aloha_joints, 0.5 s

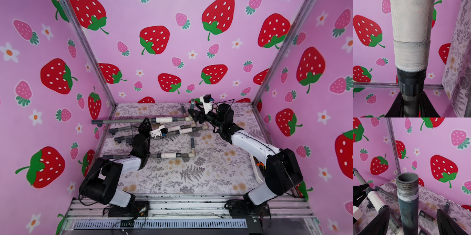R joints 25 90 64 20 -23 3, 428 -40 300, 67 73 -8, 73 -68 -11, 67. L joints -19 85 27 62 -20 93, 410 226 217, 100 2 4, 4 2 -100, 22. Camera -133 45 894, 64 1 -77, -1 -100 -2
[-0.332, 1.476, 0.479, 1.079, -0.352, 1.617, 0.23, 0.436, 1.574, 1.115, 0.344, -0.404, 0.055, 0.71]

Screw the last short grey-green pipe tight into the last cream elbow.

[-0.332, 1.473, 0.479, 1.079, -0.352, 1.618, 0.00, 0.429, 1.590, 1.119, 0.375, -0.474, 0.040, 0.73]
